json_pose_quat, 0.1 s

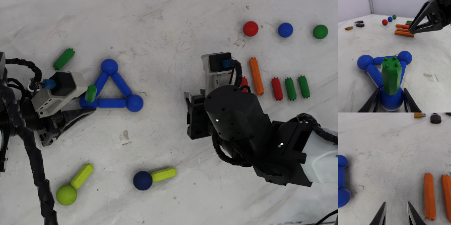R 292 -78 53, 75 14 -65, 17 -98 -1, 29. L 291 120 24, 30 -92 -23, -95 -31 1, 33. Camera 3 201 728, 34 -30 -89, -11 -95 27
{"right": {"position": [0.292, -0.078, 0.053], "rotation": [0.043, -0.905, -0.077, -0.417], "gripper": 0.029}, "left": {"position": [0.291, 0.120, 0.024], "rotation": [0.367, 0.639, -0.457, 0.498], "gripper": 0.033}}

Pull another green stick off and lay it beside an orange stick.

{"right": {"position": [0.287, -0.041, 0.079], "rotation": [0.086, -0.860, -0.113, -0.490], "gripper": 0.035}, "left": {"position": [0.301, 0.126, 0.024], "rotation": [0.346, 0.652, -0.447, 0.506], "gripper": 0.000}}
